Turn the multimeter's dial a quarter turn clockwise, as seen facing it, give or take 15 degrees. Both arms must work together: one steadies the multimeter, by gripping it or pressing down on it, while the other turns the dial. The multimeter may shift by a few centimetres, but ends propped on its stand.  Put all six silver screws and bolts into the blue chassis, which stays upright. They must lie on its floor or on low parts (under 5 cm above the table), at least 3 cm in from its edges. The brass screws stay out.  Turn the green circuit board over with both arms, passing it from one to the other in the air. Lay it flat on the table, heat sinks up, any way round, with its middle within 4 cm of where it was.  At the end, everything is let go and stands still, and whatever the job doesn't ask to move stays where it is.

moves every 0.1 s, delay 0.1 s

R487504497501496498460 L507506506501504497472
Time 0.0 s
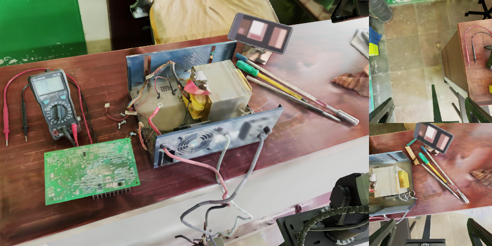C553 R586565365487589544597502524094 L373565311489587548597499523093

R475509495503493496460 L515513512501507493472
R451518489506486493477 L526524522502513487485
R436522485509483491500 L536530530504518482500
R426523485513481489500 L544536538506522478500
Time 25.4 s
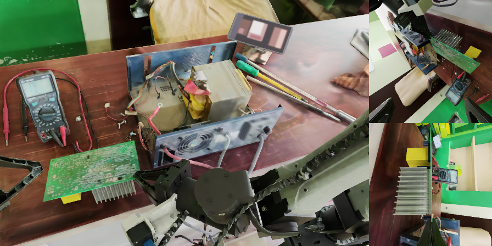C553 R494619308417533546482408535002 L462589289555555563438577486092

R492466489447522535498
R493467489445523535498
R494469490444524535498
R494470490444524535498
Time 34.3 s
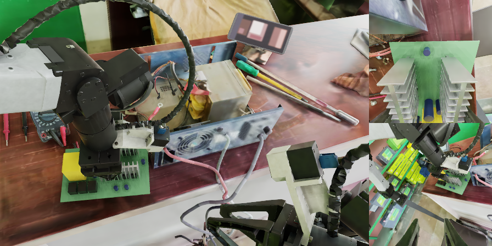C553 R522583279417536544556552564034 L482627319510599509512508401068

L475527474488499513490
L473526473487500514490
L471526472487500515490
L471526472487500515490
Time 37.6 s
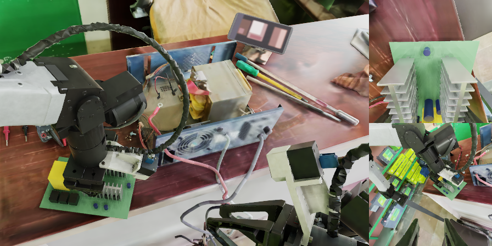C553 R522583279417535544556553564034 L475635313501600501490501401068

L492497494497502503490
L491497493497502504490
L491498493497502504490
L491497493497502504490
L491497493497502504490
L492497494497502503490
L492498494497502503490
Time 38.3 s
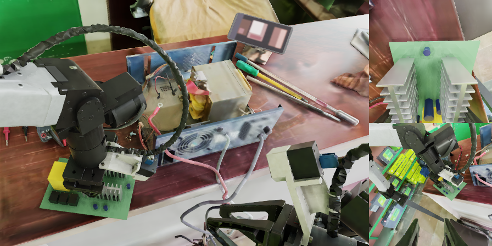C553 R522583279417535544556553564034 L475635313500600501489501401068

L493497494497501503490
L494497496
L497498498
L499498500
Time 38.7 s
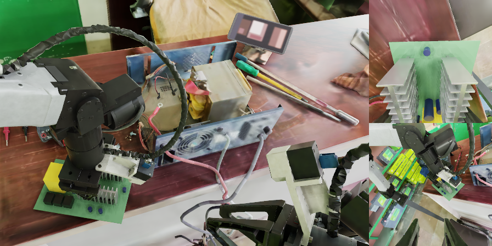C553 R522583279417535544556553564034 L473635311498600498487498401068

L500498501
L500498500
L500498500
L501498501
L501498501
L502498501
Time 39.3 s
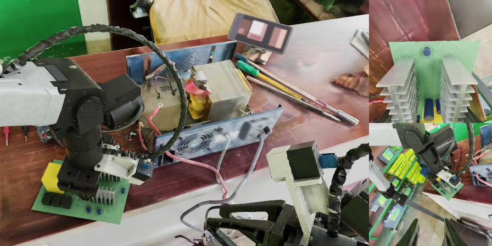C553 R522583279417535544556553564034 L473635311497600498487497401068

L503499502
L503499502
L503499502
L503500502
L503500502
L502500501
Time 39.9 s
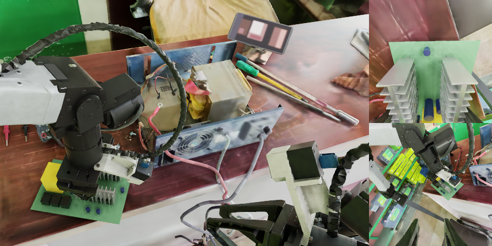C553 R522583279417535544556553564034 L473634311497600497487497401068

hold
hold
hold
hold
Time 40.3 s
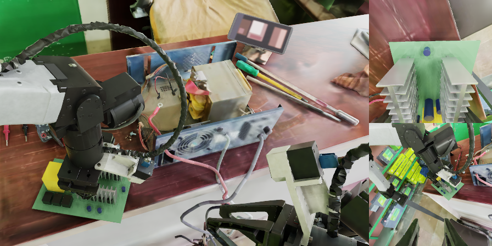C553 R522583279417535544556553564034 L473634311497600498487498401068

hold
hold
hold
L500489499500500500526
L500479499500500500526
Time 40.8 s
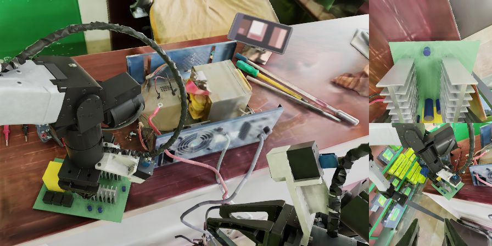C553 R522583279417535544556553564034 L473634312498600498487498401072

L500467504500498495518
L499461508500497491500
L497473517499494479460
L498487526498491469460
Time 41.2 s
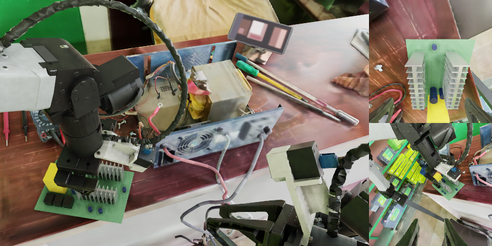C553 R522583279417535544556553564034 L474627315503600500490500401083

L501502532498491462460
L509510535499492457470
L518509535501494456479
L523503535503496455494
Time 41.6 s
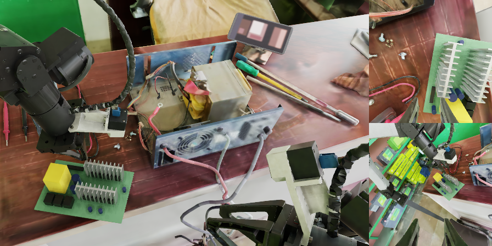C553 R522583279417535544556553564034 L468628324532595500506497400027

L526505531505497461500
L527509525504498467500
L527513513502501477500
L524517504501503485500
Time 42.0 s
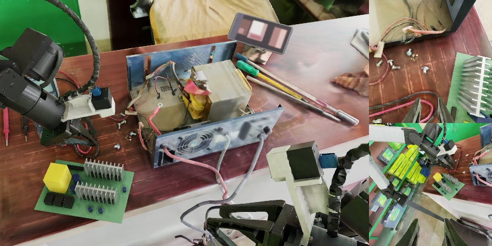C553 R522583279417535544556553564034 L472631333560579506513498401024

L517511499500503491500
L512507497500502493500
L508505496499502495500
L507506494498502496500
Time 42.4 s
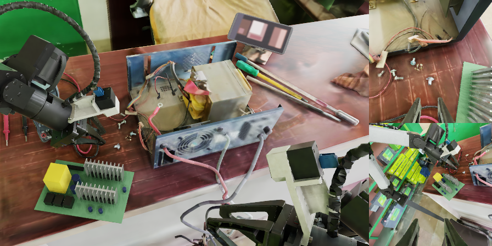C553 R522583279417535544556553564034 L475633336566575508513500401024

L506507493497503496500
L506507493497503497500
L504508493498502497500
L503506494
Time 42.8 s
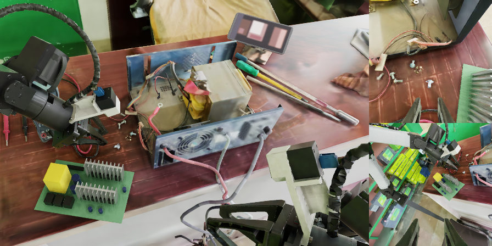C553 R522583279417535544556553564034 L476634335568573507512499401024

L502503497
L502499500
L501498502
hold
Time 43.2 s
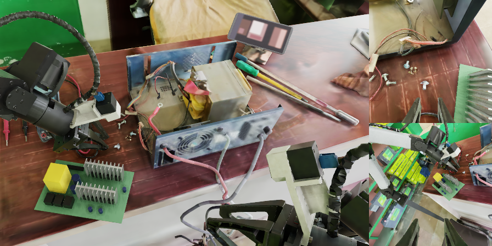C553 R522583279417535544556553564034 L476635334569572506511498401024

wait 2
L504502503
L508505504
L514507507
L517507510500499499500
L515504511
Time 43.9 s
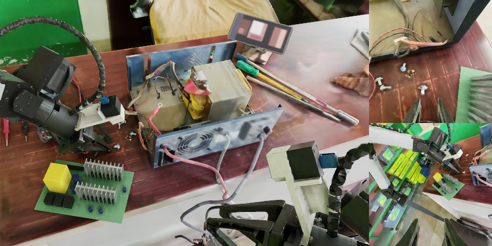C553 R522583279417535544556553564034 L479638334569572504510496401024

L511502510
L507503508
L505504507
L503506507
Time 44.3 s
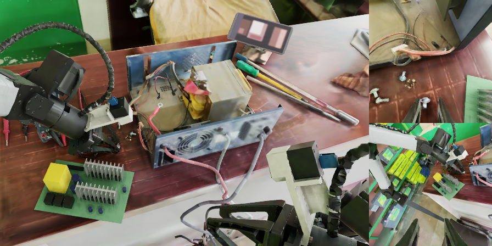C553 R522583279417535544556553564034 L482640335570572504511495401024

L502507506
L501504506
L500504504
L499504503
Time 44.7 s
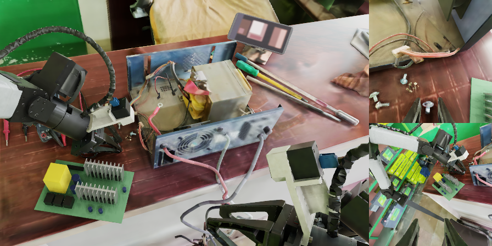C553 R522583279417535544556553564034 L483641336571571505511496401024

L498504502
L498504502
L498504502
L498504502
L498504502500499502495
L498503501500499502495
L498503500500499502494
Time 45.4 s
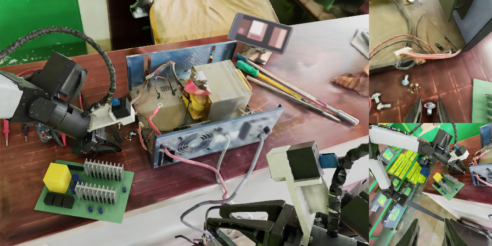C553 R522583279417535544556553564034 L483641337571570505511497401021

L498504499500500502494
L498503499499500502494
L498503498499500502494
L498503497499500501495
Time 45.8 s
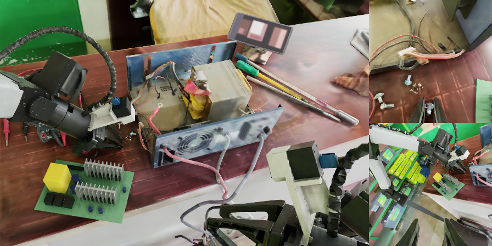C553 R522583279417535544556553564034 L483641338570571507511498401013

L498503497499500501495
L498503497499500501495
L498503497499500501495
L498502497499500501507
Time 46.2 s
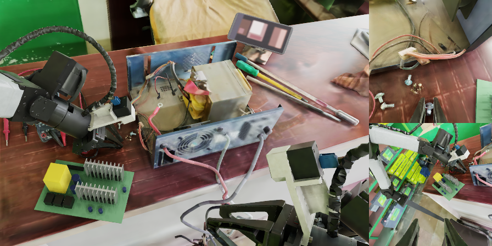C553 R522583279417535544556553564034 L483641338570571507511498401013

L499502497
L499502497
L499502497
L499502498
L499502498
L499502498
L499502498
L499502498
L499502498
L499502498
L499502498
L499502498
L499497498
L499491498
L499482498
L499472498
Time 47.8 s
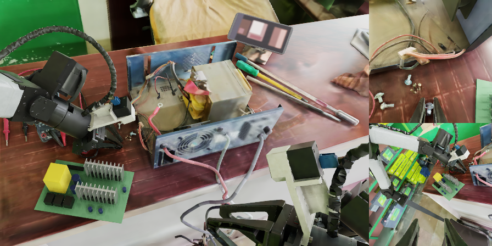C553 R522583279417535544556553564034 L483641337570571506511497401013

L500473501
L503474505503500497500
L506473510505500495500
L507473512506501494500
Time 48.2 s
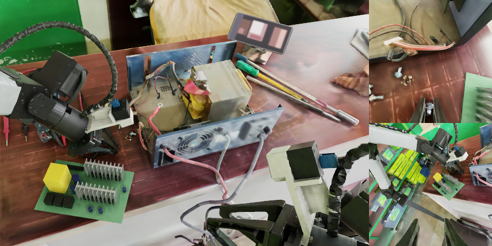C553 R522583279417535544556553564034 L481641334566575502512492401013

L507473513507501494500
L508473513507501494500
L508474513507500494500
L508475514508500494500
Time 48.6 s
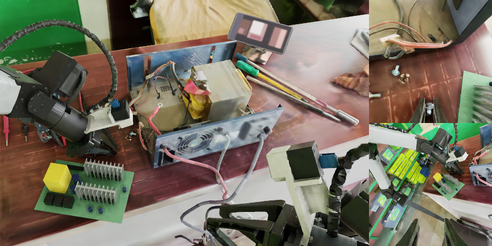C553 R522583279417535544556553564034 L481641333565576501512491401013

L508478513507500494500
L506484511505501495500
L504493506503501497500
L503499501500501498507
